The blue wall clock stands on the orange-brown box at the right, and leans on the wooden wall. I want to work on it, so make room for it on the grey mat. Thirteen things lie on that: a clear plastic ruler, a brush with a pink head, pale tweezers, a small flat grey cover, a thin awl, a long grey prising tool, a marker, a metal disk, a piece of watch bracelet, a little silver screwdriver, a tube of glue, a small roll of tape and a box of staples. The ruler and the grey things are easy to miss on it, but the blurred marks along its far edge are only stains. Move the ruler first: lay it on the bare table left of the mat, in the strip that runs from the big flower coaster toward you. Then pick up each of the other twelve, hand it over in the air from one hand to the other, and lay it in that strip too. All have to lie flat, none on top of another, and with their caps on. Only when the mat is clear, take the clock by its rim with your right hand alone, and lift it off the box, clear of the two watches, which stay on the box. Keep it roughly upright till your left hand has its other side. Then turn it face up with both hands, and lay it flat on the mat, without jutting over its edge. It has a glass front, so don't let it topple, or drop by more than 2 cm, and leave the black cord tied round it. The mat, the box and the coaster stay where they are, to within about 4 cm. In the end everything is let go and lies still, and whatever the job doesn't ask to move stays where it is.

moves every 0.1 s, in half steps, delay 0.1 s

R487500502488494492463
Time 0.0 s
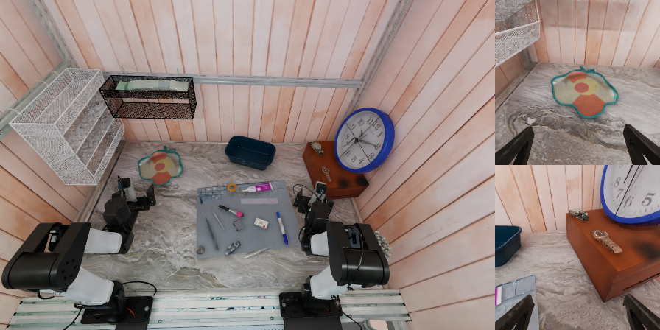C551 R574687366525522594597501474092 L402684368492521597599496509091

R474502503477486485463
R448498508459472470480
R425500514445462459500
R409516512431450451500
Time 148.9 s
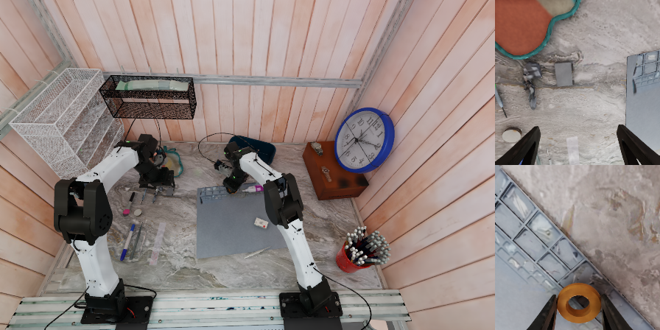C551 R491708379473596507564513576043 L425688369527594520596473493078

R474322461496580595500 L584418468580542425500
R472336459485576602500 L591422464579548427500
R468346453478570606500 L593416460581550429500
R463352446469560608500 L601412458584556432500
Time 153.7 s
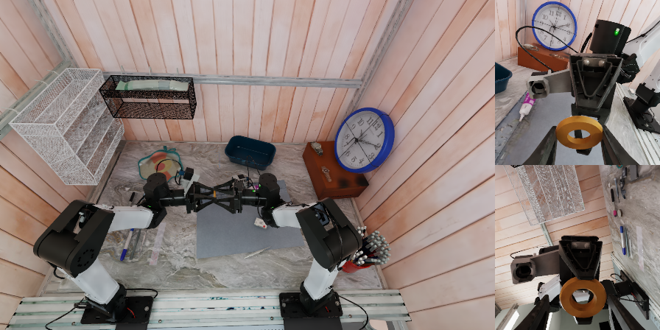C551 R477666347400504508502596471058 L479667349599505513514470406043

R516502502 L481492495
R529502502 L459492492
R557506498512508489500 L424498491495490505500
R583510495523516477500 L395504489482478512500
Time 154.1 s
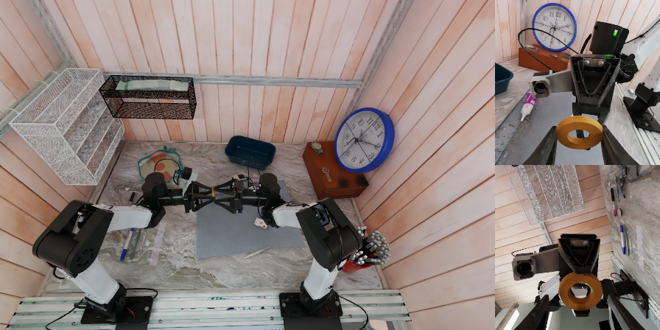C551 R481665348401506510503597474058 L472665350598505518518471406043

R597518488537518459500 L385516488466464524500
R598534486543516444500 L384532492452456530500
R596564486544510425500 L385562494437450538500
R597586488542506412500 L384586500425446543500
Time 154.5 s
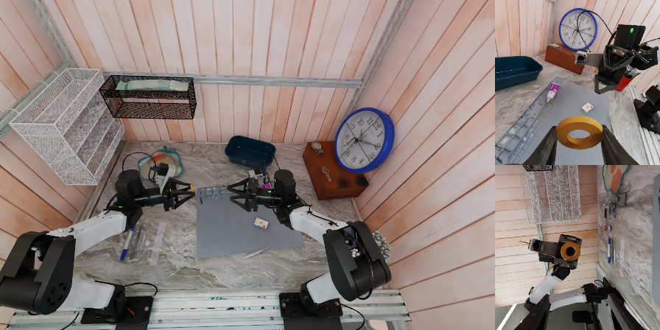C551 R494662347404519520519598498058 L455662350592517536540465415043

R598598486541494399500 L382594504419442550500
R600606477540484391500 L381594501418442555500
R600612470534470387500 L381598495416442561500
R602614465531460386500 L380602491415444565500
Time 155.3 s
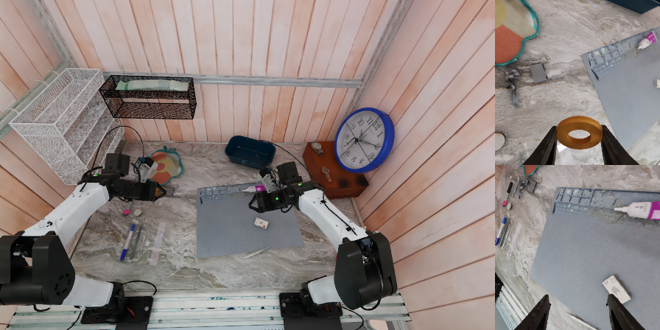C551 R517685347450584521579535550058 L422683359535586536594470480043

R559608467496414405500 L408628472416468568500
R554596472490410410500 L424628466425476558500
R546576476487418423500 L445614459447482539500
R543558475483428435500 L462596464466488524500
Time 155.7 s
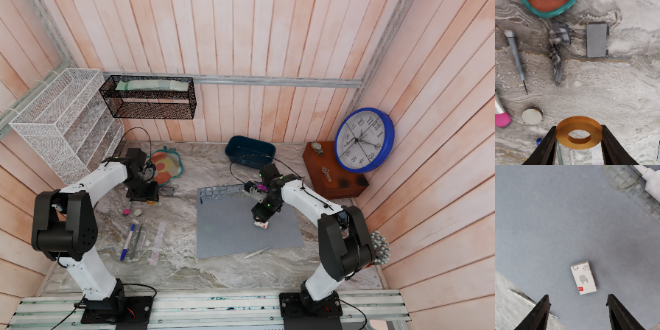C551 R521700345482598507558505582058 L411702359505600506600495498043

R541536474484454454500 L479568471482492513500
R537520473486474469500 L488558476488494507500
R530512473487488480500 L492552477488494505500
R524510474487494486500 L495548476487496502500
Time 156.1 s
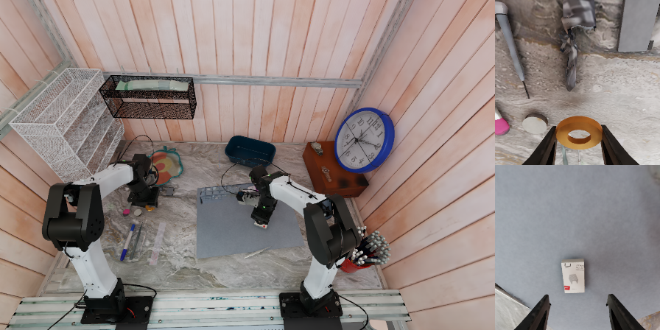C551 R523703346496600504541498591058 L409708359501600503600499499043

R520510474487498488500 L497540474487496502500
R518510474486500490500 L497534474487496502500
R515508477488500492500 L498532472487496502500
R511506482491500493500 L496530470487496502500
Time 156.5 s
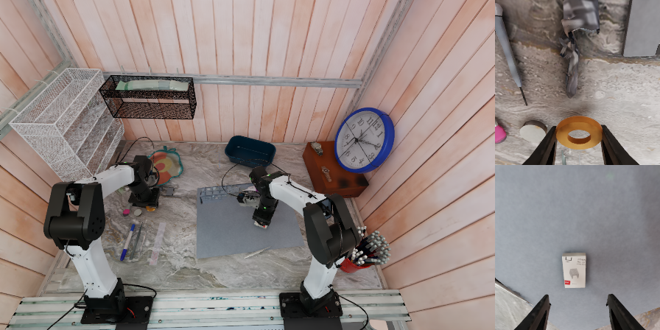C551 R525703343500600500540500592058 L409709360501600504600499499043

R507504490495500496500 L497530468485496502500
R504502495 L497530468485496502500
L498524472487496501500
L500514479489496501500
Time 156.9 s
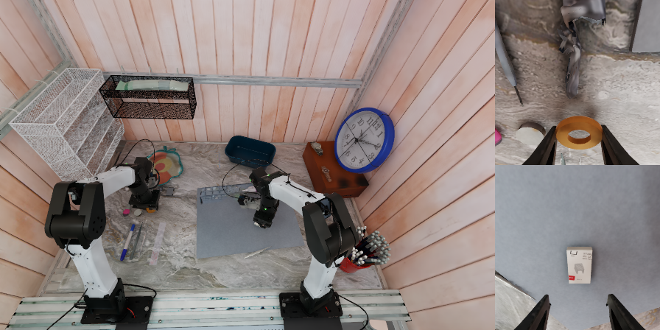C551 R526704342502600498540501592058 L408712357500600500600500500043

L499504487494498500500
L500500494
hold
hold
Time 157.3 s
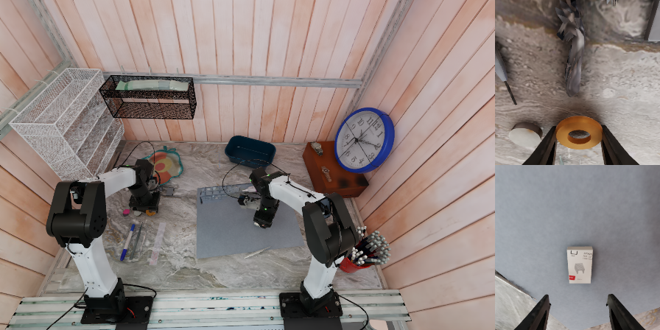C551 R526704342502600498540501592058 L408713356500600498600500501043

hold
hold
hold
hold
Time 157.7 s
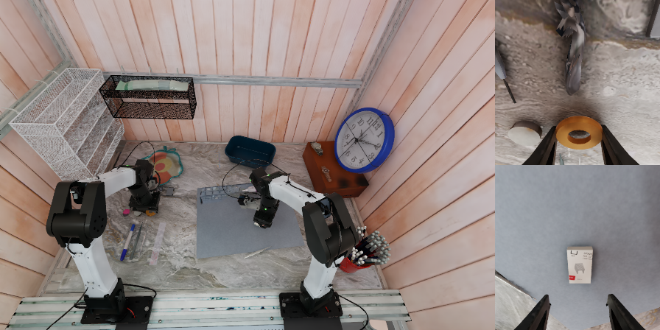C551 R526704342502600498540501592058 L408713356500600498600500501043

R497514503 L501498504502500501514
R499528504 L501496504502500501511
R499542504 L501496504502500501507
R500548500 L501494504
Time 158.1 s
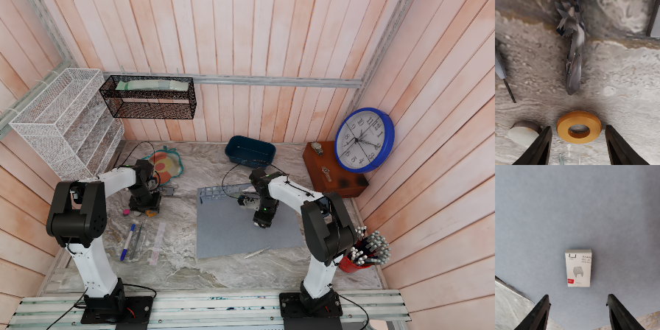C551 R525706343502600498540502592058 L408713356500600498600500501054

R500542500 L501486504
R499534504 L501478504
R499524504 L501460504
R499520504 L501446504
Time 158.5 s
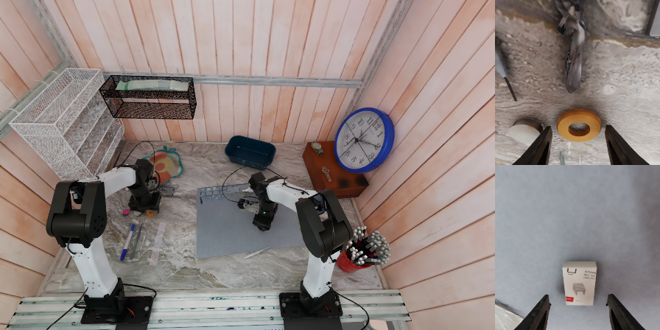C551 R525712343502600498540502592058 L408711356500600497600500501054

R500516500 L501442504
R501514498 L501442502
R503512497 L500442500
R504510495 L500446500
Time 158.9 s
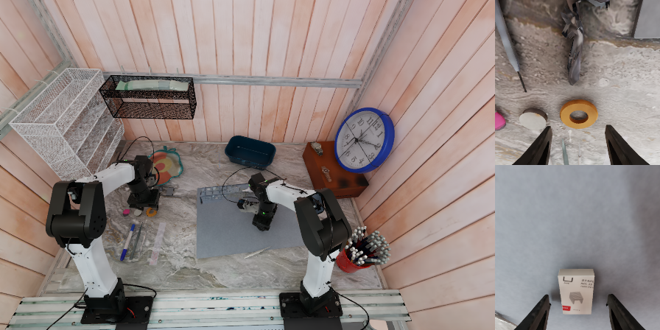C551 R525713344501600498540501592058 L408707356500600495600500501054

R504510495 L501448502506500500500
R504510495 L501452502506500500500
R504510495 L501454504506500500500
R504508495 L501454504506500500500
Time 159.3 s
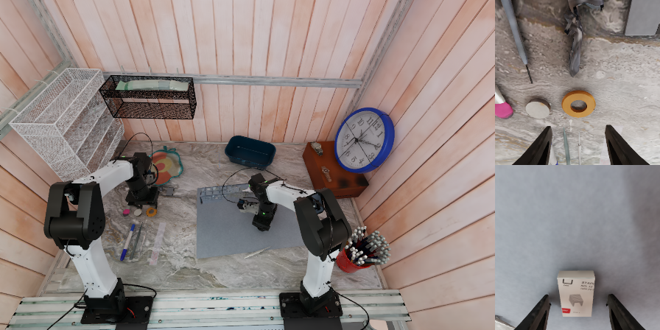C551 R525714343501600498540501592058 L408703356500600495600500501054

R501506496 L501454504508500500500
R503506497 L501460504508500500500
R503506497 L501466502508500500500
R503506497 L501470504508500500500
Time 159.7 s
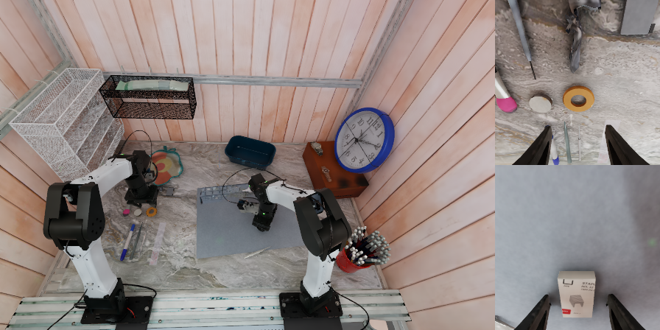C551 R525714343501600498540501592058 L408702356500600494600500501054

R501506496 L501470504509500498500
R503506497 L500470506509500498500
R503506497 L500470506511500499500
R504506495 L500474506509500498500
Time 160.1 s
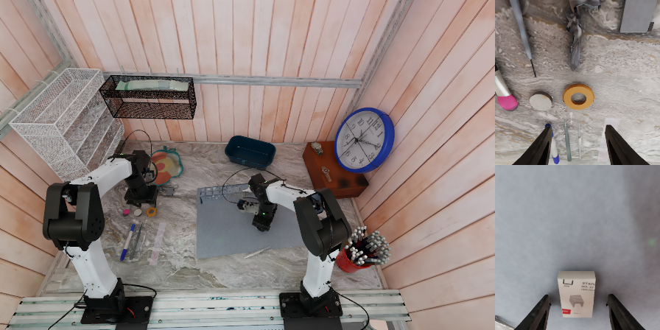C551 R525714343501600498540501592058 L408699356500600497600500501054

R504506495 L500484506
R504506495
R504506495 L500504500
R504506495 L501506498
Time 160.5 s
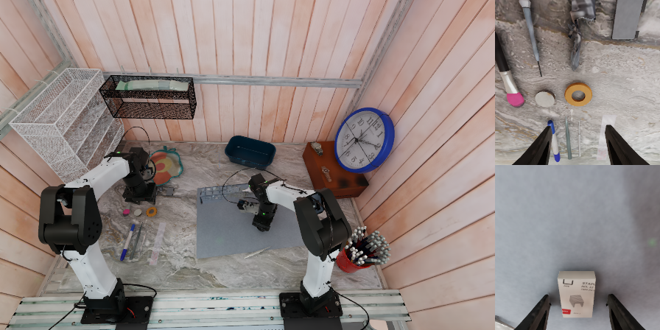C551 R525714343501600498540501592058 L408697356500600499600500501054

R504506495 L501506498
R504506495 L501506498
R504506493 L501506498
R504506495 L501506498
R504506495 L501506498
R504506495 L499506498
R504506495 L499506498
R504506495498502499464 L501504498
R504506493498502499464 L501504498
R502502492498502501481 L501504498
R500498494498502501494 L501504498
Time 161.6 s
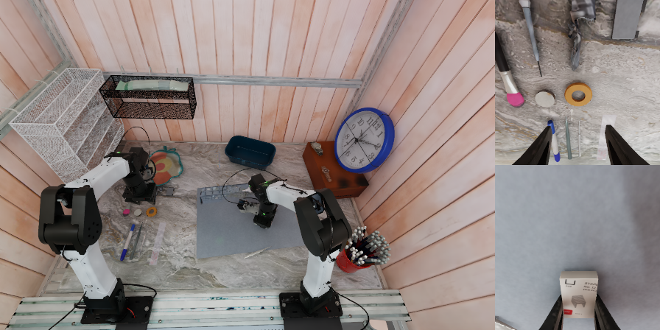C551 R525714343502600499540500592029 L408697356500600499600500501054

R500498494498502501494 L501504498
R500498494498502501494 L501504498
R498466493498502501504 L504490499510494488500
R496434493 L509474498521490477500
R485402494504514516500 L532444497539486457500
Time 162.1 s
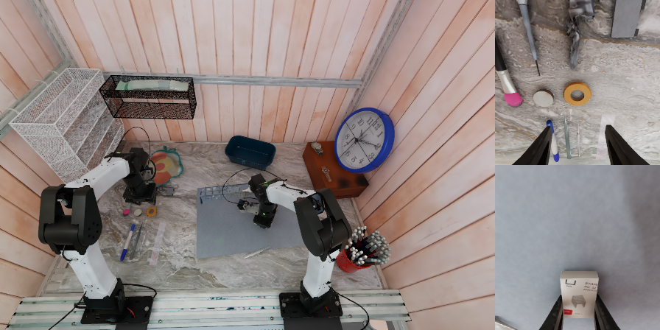C551 R526713342503600497540502592029 L409699354503600498600497502054

R472376504513528533500 L548406505556480441500
R452366507521546558500 L577386514566482427500
R439370510522558575500 L599384518567488417500
R427386508514562589500 L616398516559498411500
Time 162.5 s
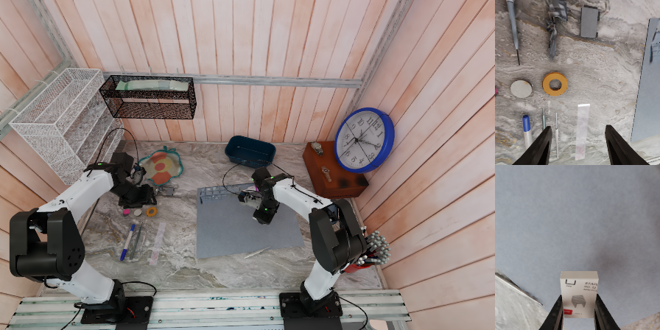C551 R520695342478597508556506582029 L419686351535590526592462506054

R414398511507560600500 L625402515556506408500
R397400518500552608500 L629402516552514407500
R389396524498546616500 L634396513552524405500
R384388529494534621500 L639394515551534410500
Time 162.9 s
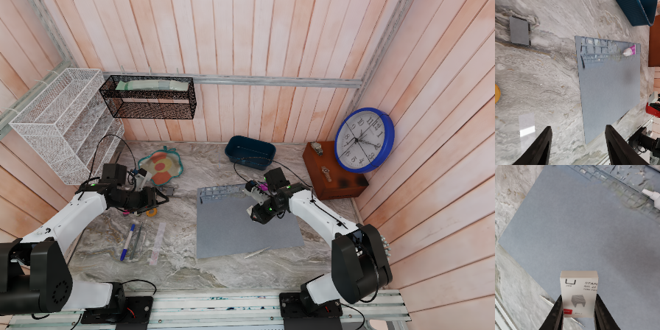C551 R510688340445582516568532566029 L434680350565566538572430498054

R381380530491524624500 L643392510549542414500
R378374534489508620500 L641394507549546424500
R377368531490496614500 L638402506545548432500
R380374528492482602500 L623416506542550441500
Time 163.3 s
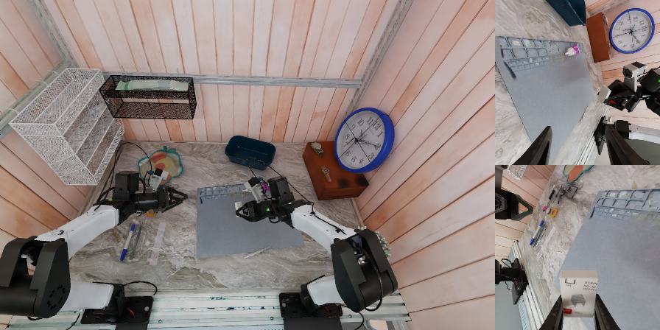C551 R493681343411543518546575548029 L458673350592529528536410476054

R385382515493470591500 L608420502542552448500
R407390507496466578500 L580426498542548456500
R431396501502466567500 L560428494540546462500
R458402501511474549500 L535424495539532472500
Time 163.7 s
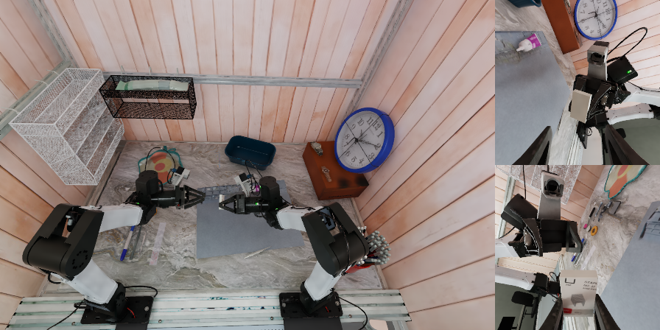C551 R480678345401514504514591539029 L471672351599508510511407466054

R475406501517482534500 L518428495537522481500
R485414500523490523500 L507438490530512488500
R489430501520494516500 L506452493525508493500
R491444502517496513500 L505460495521506493500
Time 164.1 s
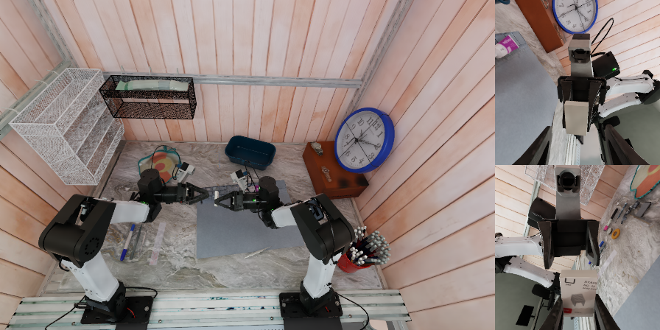C551 R478673345400506500505591541029 L472668351600504505505409460054

R491450502516496511500 L505464497518506495500
R493456502516498509500 L505466497518504495500
R496468501511500505500 L502474499514502496500
R498480499507500504500 L501484496509500498500
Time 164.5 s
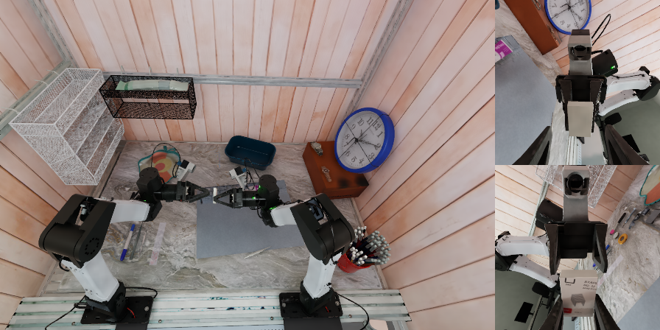C551 R477668345400502499501589546029 L472665350600501503502411454054

R500488500 L501490498
R499496502 L500494500
hold
hold
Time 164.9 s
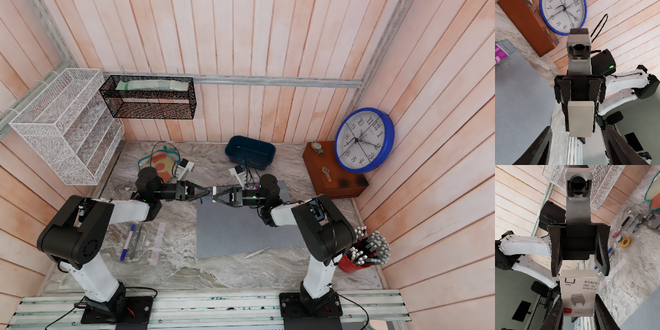C551 R477666345400501498500588548029 L472663350600501503502412452054

hold
hold
hold
hold
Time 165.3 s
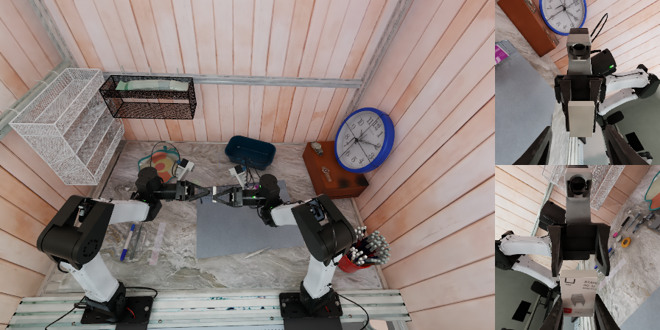C551 R477666345400501498500588548029 L472664350600501503502413452054

hold
hold
hold
hold
